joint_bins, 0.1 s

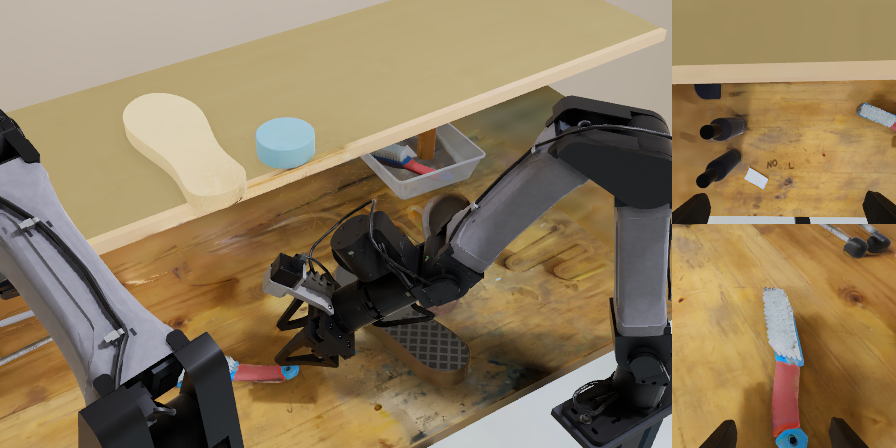R joints 50 102 46 21 -7 -6, 272 60 75, 42 70 -57, 86 -51 0, 57. L joints 13 77 98 -85 6 12, 272 360 310, 44 1 -90, 1 -100 -1, 92. Camera -364 356 854, 66 -39 -64, -51 -86 0

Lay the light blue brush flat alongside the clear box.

129 141 134 135 128 128 154 128 128 128 128 128 128 255
